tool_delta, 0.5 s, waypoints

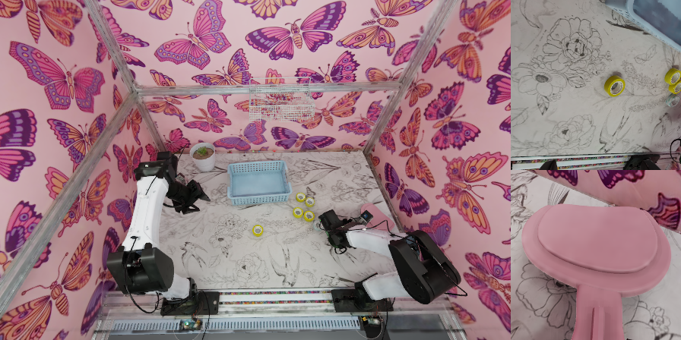R 418 837 371, 76 49 43, 52 -7 -85, 33. L -200 662 393, 44 89 15, 75 -45 49, 51. Camera 895, -1 77 64, 100 1 0

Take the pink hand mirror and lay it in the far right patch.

R476501514500503500494 L500501500500500500501
